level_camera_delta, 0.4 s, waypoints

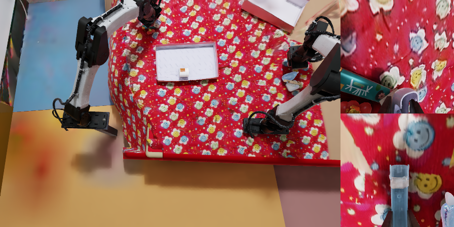R 571 894 448, 15 98 12, 5 11 -99, 16. L -87 853 669, 12 89 45, 63 -41 65, 20. Camera 917, -1 98 22, 100 1 0

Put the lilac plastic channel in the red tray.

R493454498515497494484 L499468497506501498480
